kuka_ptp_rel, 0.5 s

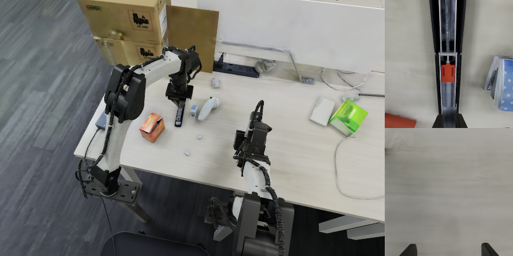R joints 0 60 17 2 -1 -1, 291 -229 76, 76 2 -66, 2 -100 0, 57. L joints -23 129 109 -74 2 -27, 385 63 64, -7 0 -100, 8 -100 -1, 11. Camera -165 -112 855, 49 11 -86, 21 -98 0

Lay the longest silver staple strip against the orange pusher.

R: GRIP(57.5)
L: PTP_REL {A1 -0.04, A2 -0.02, A3 -0.46, A4 0.53, A5 0.00, A6 -0.04}
L: GRIP(6.1)
